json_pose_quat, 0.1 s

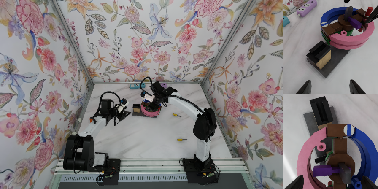R 374 -7 158, 30 33 -90, 90 -42 14, 77. L 333 168 143, 49 -71 -50, -82 -57 1, 51. Camera -128 70 892, 63 -1 -77, -1 -100 0
{"right": {"position": [0.374, -0.007, 0.158], "rotation": [0.056, -0.814, -0.535, -0.218], "gripper": 0.077}, "left": {"position": [0.333, 0.168, 0.143], "rotation": [0.235, 0.770, -0.399, 0.439], "gripper": 0.051}}

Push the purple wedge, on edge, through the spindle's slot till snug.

{"right": {"position": [0.374, -0.007, 0.155], "rotation": [0.056, -0.814, -0.536, -0.217]}, "left": {"position": [0.333, 0.168, 0.145], "rotation": [0.236, 0.768, -0.401, 0.440]}}
